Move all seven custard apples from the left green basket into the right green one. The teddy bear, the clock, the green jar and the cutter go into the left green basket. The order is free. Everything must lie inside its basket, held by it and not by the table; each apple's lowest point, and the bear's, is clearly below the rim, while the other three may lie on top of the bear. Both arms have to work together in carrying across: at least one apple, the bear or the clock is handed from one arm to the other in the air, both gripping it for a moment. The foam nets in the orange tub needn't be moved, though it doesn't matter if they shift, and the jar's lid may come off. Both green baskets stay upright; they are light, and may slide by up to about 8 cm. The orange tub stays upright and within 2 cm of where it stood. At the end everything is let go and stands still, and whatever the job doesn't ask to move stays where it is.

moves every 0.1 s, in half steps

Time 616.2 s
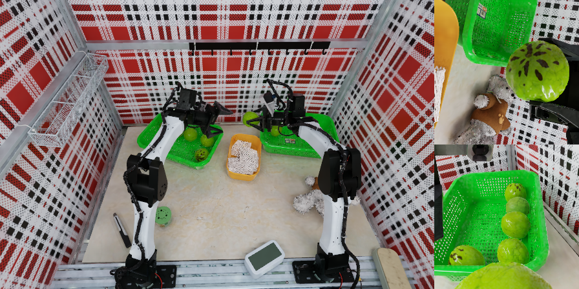C549 R538661428409524533537515592060 L509656417585544529540411521093

R669538551478584476490 L394572462447448557500
R663522546481586477490 L403592461443448558500
R663514543484588477490 L400590463445446561500
R671518543484590477490 L397574463451446562500
R678526543484592477490 L397560465458448565492
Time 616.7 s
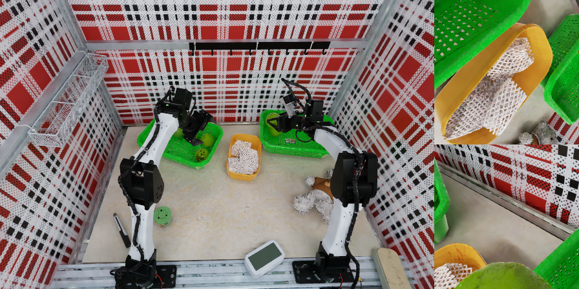C549 R566669436438542566577518561060 L491667413552578536554438556091

R685528543485594479490 L398568467459450566492
R686528537486594480490 L424598480457460557492
R685526533487594482490 L453630489455468547500
R686530530489594481490 L478640493459480532500
R686536530489594481490 L493628493463488521500
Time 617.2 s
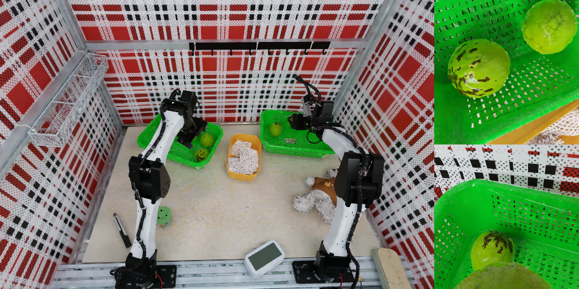C549 R594676444483554583599511513060 L481680413521593530555464575083

R684540534489594481490 L497582490475494513500
R682544532487594482490 L501550487483496507500
R664552538491580484490 L502530486486498505500
R645556542494566487490 L502526486487498502500
R608562531496544491490 L504526485487498502500
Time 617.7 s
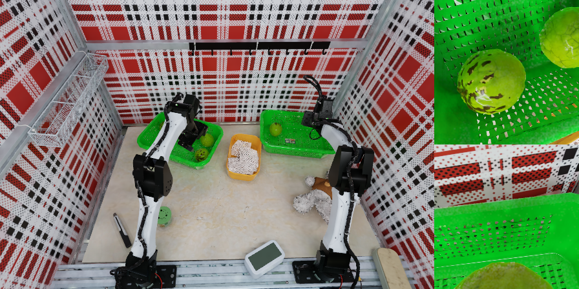C549 R619686454523558578595503469060 L480684414517595527555468577083

R578562520497528492490 L504530485487498502500
R552538504498518494490 L504530485487498502500
R540504504504514492490 L504530485487498502500
R535482504507512493490 L503532483487498502500
R533474506510510493490 L503532483487498502500
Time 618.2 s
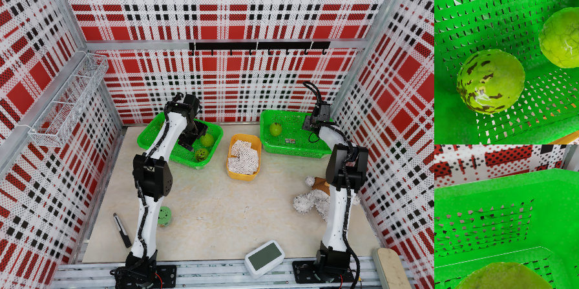C549 R623696455528562573593501464060 L480684414517595527555468577083

R532476504508510494490 L503532483485498503500
R531480502508510494490 L504530485487500502500
R531480502508510494490 L504528485487500502500
R531480502507510493490 L504528485487500502500
R530482501505510494490 L504528485487498502500
R530482501505510494490 L504528485487498502500
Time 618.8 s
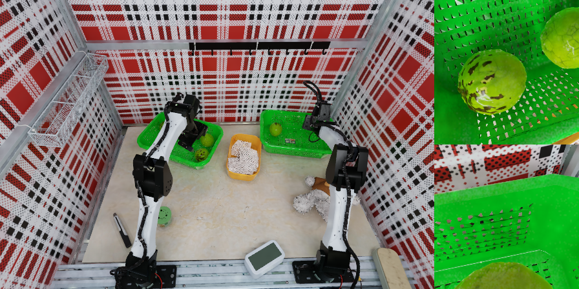C549 R624695455529561574593501463060 L480684414517595527555468577083

R532482500505510494490 L504528485487500502500
R532484500505510494490 L504528485487500502500
R532484500505508494490 L504528485487500502500
R532484500507508495490 L504528485487500502500
R530484501507508495490 L504528485487498502500
R528484502505508494490 L505526487488500501500
R527484500505508494490 L505522489491500501500
R529484499505508494490 L503516493493500500500
R530484501505508494490 L503516493493500500500
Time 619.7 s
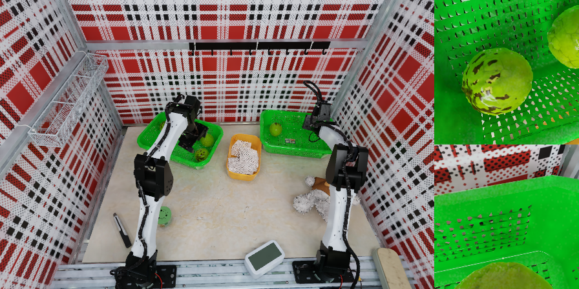C549 R624695455529561574593501463060 L480686413516596524555471578083

R530484501505508494490 L503514493493498500500
R530484501505508494490 L503514493
R530484501505508494490 L503514493
R529484499505508494490 L504514495
R527486500505508497490 L504514495
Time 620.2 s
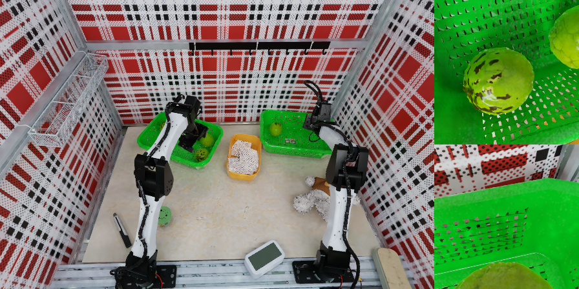C549 R625694455530560574592500462060 L480686413516596524555471579083

R522488499505506497490 L504514495
R517490500503504498490 L504514495
R513490501 L504514495
R512490499 L504514495
R512490499 L504514495
R515500507 L510528507497496492500
R518508514505502497490 L518540519500492486500
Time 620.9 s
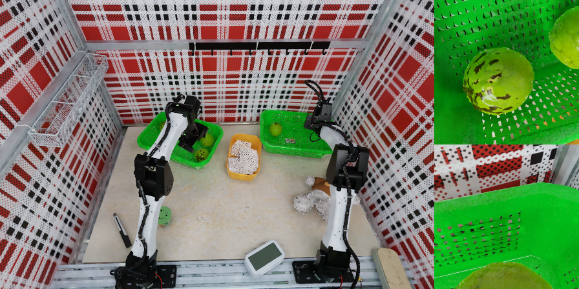C549 R626694456531559575592500461060 L481687413517596524554471579083

R524536527505502497490 L520582525494486482500
R530568535 L519610533493484480500
R533586536 L521622529494488485500
R529588531497502500490 L525628524493492490500
R525562524 L518608512493496493500
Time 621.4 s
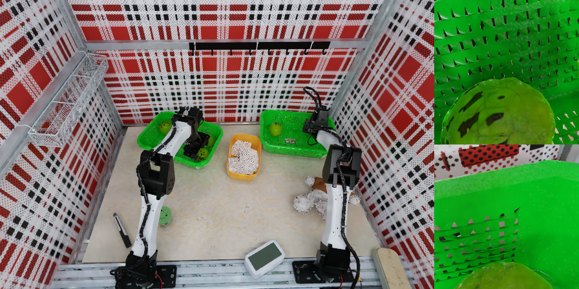C549 R630708461533560573591500460060 L484706416520596521548472583083

R519534523 L517584503492498496500
R513508515 L510550497494498495500
R510500510 L508532494495500496500
R508502504502498499516 L509526491493500497460
R508502504500498497516 L507524490493500497460
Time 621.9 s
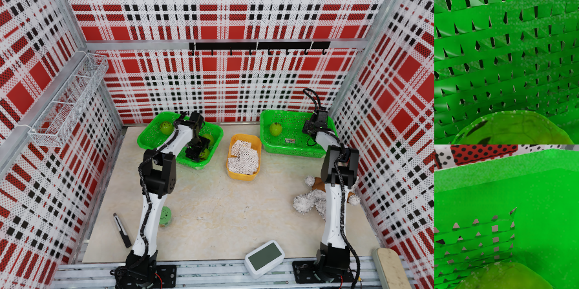C549 R631710463533559574591500459067 L484712417521596521547472584071

R508504504500498497515 L507524490493500497460
R508504504 L507522490493500497460
R507510503 L507524490492500496460
R507512500 L506524488492500496460
R502496489 L502502486492500496490
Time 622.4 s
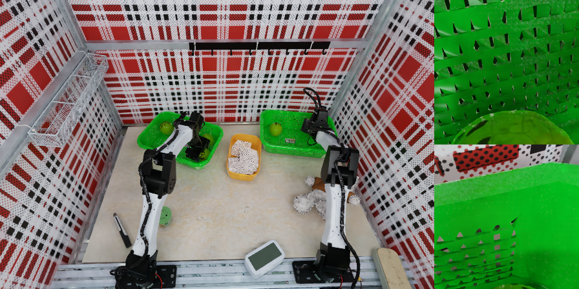C549 R631709464533558575591500459075 L484712418521596521547471584070

R497480478 L497482482493502497490
R464446460495472503500 L501428474503516480490
R433402444495446506500 L506374471516528464490
R409350437507426510500 L511324467532540448490
R396326434518416512500 L511290475546544438490
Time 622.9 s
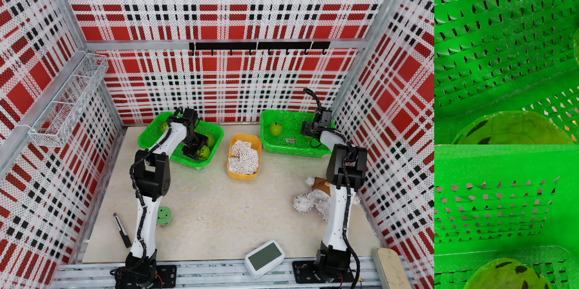C549 R622702455514563577598503480075 L484698413536590523551461577070

R386346426522414514500 L539302489554546435490
R374382423520412515500 L568332498555550436490
R364414420519412516506 L611372507554554442490
R358426415520412518506 L636392511551556444490
R359420409521414519506 L656398512555558446490
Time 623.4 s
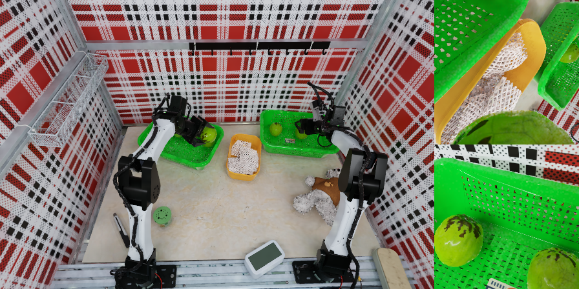C549 R602682442469552579595514528080 L496671414570564533547425546070

R359410406524414520500 L666396512557560445490
R360400403527414520505 L660406518554558449490
R356406398525412521500 L653418521551554451490
R352416392521412522505 L616440518539542462490
R351422388519412523500 L586458510527532473490
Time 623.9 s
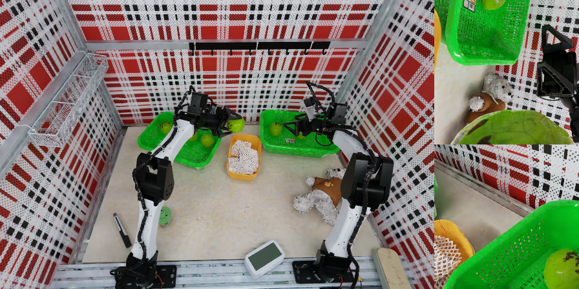C549 R579667430429535561569516570087 L524660418590536522534407512070

R358418390519414523500 L547468504519520482490
R365404393522416524500 L523472501512512486490
R371402412524426520505 L510478497507510490490
R375418427522436517505 L509482499506508491490
R395466452508456511500 L508484497507508493490
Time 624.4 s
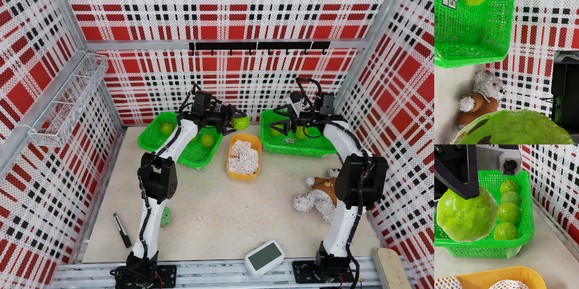C549 R554650417407520530531506595092 L528657419593532520531405506070

R414510473499472508500 L508488497505508494490
R452528485489486505500 L508488497505508494490
R480526492491492504500 L508488497505508494490
R494520492491496504500 L508490497505508494490
R497518490490496503500 L508492497504508492490
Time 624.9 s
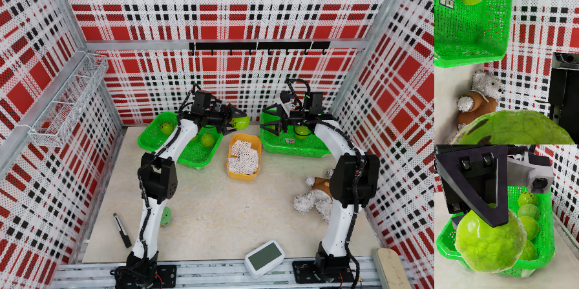C549 R546650416404518523524504597092 L528657418593531520531405506070

R497520490490496503500 L506494498505506494490
R496520488490496503500 L504494499504506495490
R496520488490496503500 L504498499502504496490
R496520488490496503500 L504498499502504496490
R498520487490496503500 L504498499502504496490
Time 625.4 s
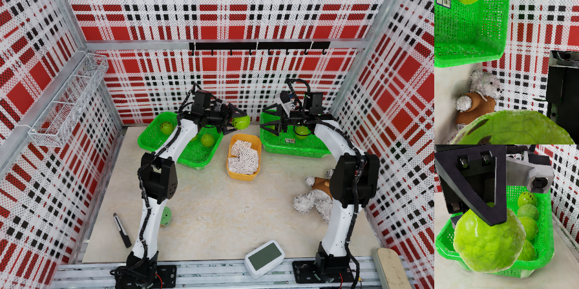C549 R546650416404518523524504597092 L528656418593530520530405505070

R498520487488496504500 L504498499502504496490
R497516490490496503500 L504498499502504496490
R497508490492496503500 L504498499502504496490
R497506490494494502500
R497506490494494502500
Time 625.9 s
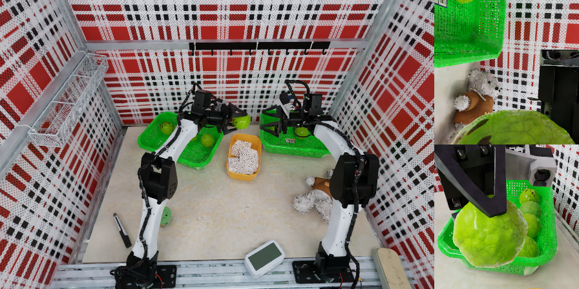C549 R546652416404519523524506597092 L528656418594529519529404504070

R497506490494496502500
R499504491495496503500
R499502491497496502500
R499502491497496502500
R499504491497496502500
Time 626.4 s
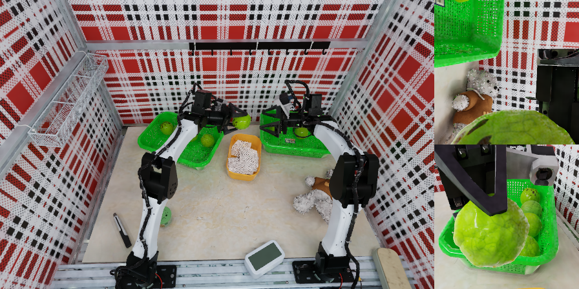C549 R546652416404519522524507597092 L529655418594528518528404503070

R499504491495496503500
R499504491497496502500
R499504491495496503500
R499504491494496502500
R497504490494496502500
R497504490494496502500
R485502496497498502500
R470500502500502503500
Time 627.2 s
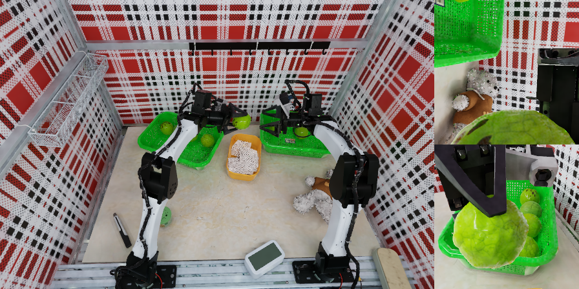C549 R545651416404518523524506597092 L529655418594528518528404503070

R434506503
R404514502
R393514505496502501500
R398520509496502501500
R426528513494502499500
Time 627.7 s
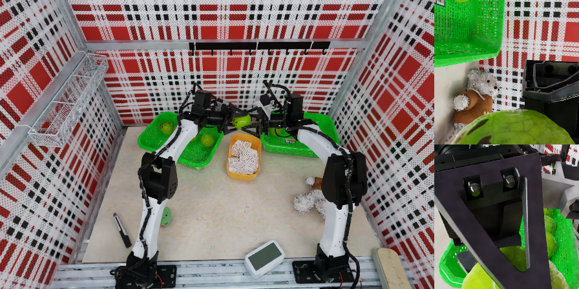C549 R526653415404517520521507598092 L529656418594528518528404503070

R448530513494502499500
R474516511
R489498508
R495490506503502500460
R496492505500500500460
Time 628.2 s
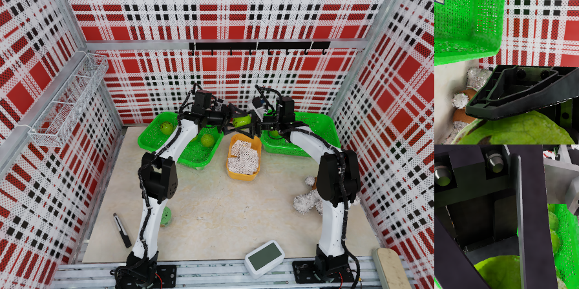C549 R522658417404519521523509597070 L529656418594528517528404504070

R496492501500498500460
R492490496501496502460 L499500506
R494490495501496502460 L498502504
R494490495501496502460 L498500504
R493490493 L498500504
R493490493 L498500504
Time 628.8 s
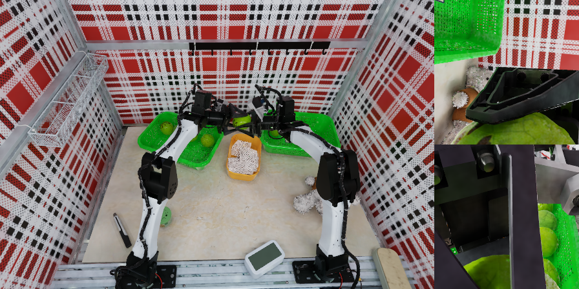C549 R522658417404519521523509597064 L529656418594528517528404504070

R493490493 L498500504503498500524
R493490493 L498500504503498500524
R494490495 L498500504503498500522
R494490495 L500494503
R495492496 L498492501
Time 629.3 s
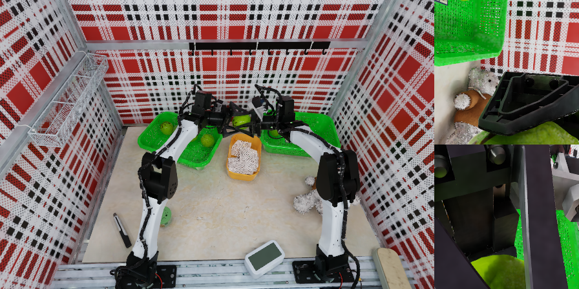C549 R522657417404519521523509597064 L529657418594529518528404505093

R498494497 L500492500
R522502499497498500490 L481488494503502500500
R546510502495498496490 L459484487502502503500
R597526522487516489490 L418486482520504515500
R645538544480534482490 L376482478539504527500
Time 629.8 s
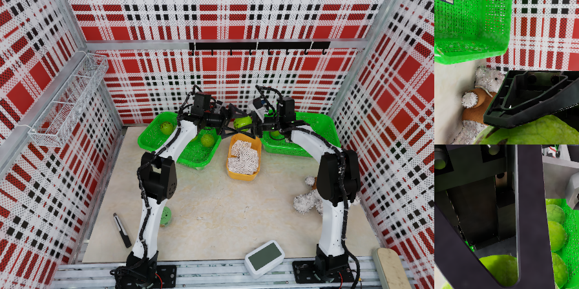C549 R526660417404522520523513596064 L525659417593532518532405500093

R680546570477560472490 L355494493556496544500
R691556578475576461490 L361508505568492554500
R667558563473578455490 L394520502573496561500
R650552548471576452490 L414530497569502566500
R653544543471576452490 L417534498566506568500
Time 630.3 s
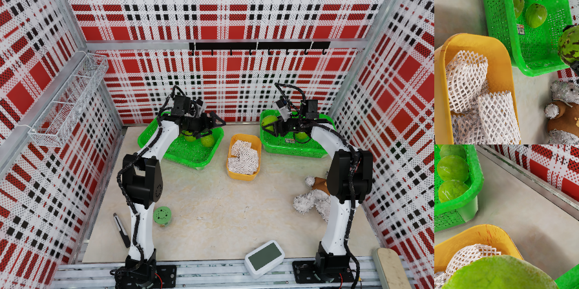C549 R558674431428548550565519574064 L502668419578551535561425473093

R665540542470578450490 L412532501564508572500
R676544544470580450490 L402526504559510576495
R679556544466580453490 L400522508557512577495
R651580550469568460490 L402516511553514578492
R628598552470558468490 L405516511550516577495
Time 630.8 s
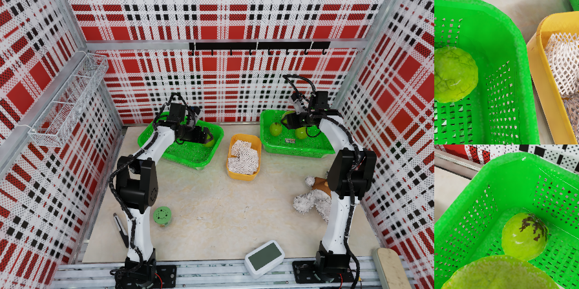C549 R585678443469568566592505538064 L486681419554569548582469452086

R584604536477538477490 L428522527542512563494
R552594522484524487490 L450532536538510549500
R532560504490514493490 L478532538526506530500
R524530503497508495490 L498538536514504517500
R520518500499506496490 L506528525507504510500
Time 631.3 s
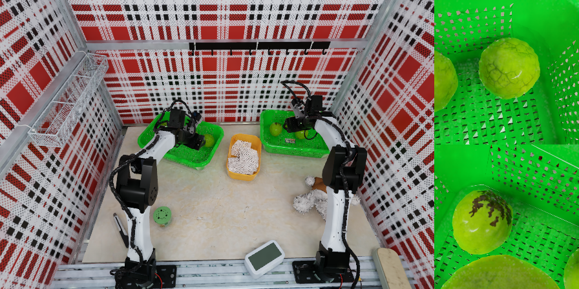C549 R591690447480575563596502528064 L479691424539573556584497445082

R519518499498506497490 L503518515
R519520496497506495490 L506494508
R519520496497506495490 L507482507507502500500
R519520496495506496490 L507482507506502498500
R519520496496504498490 L509482506
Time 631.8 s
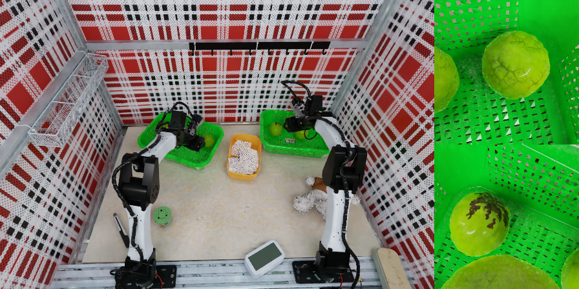C549 R591690447481575564596501527064 L479693425537574556584499445082

R518520494496504498490 L508484504
R517520496496504498490 L510484503
R517520496496504498490 L507484503
R517520496496504498490 L508484501
R517520496496504498490 L508484501
R517520496496504498490 L510484503
R517518496496504498490 L507484503
R515514497 L507484503
R509508499 L508484501
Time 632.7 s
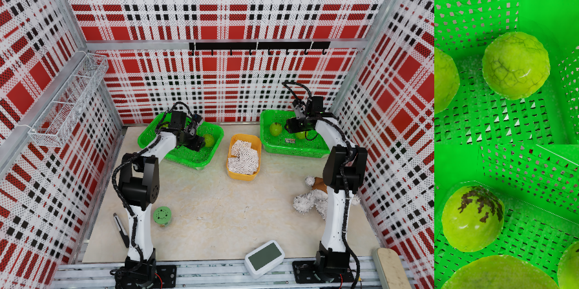C549 R593691446482575563597501526064 L479693425538574556584499445082

R504506499 L510484503
R502506499 L508484501
R502506499 L507484503
R502506499 L507484503
R502506499 L510484503
R502506499 L508484501
R502506499 L508484501
L508484501
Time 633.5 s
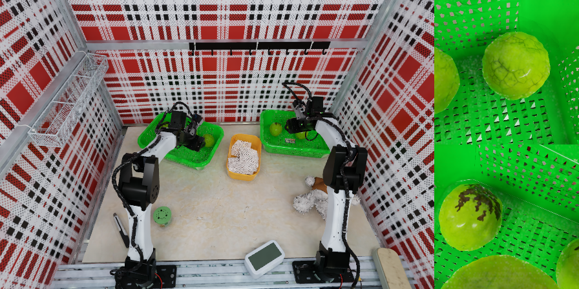C549 R593692446482576563597501526064 L479693425538574556584499445082

L508484501
L507484503
L507484503
L507484503
L505484504
R500516500496500498490 L514496517504500499500
R500530497490502497490 L522506531506498498500
R498558504484502494490 L544540555
R494576509481500494490 L558574571
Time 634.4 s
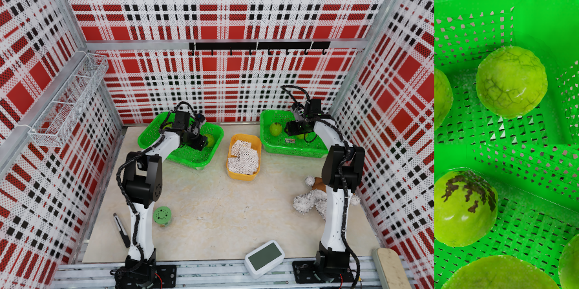C549 R594699447484579559597501524064 L483697429538573557583500444082

R492574513484500494490 L559590576499498498500
R488564511488498496490 L554590572
R485540510493498497490 L539560561
R483518514 L527532552
R483498514 L514506534505498497500
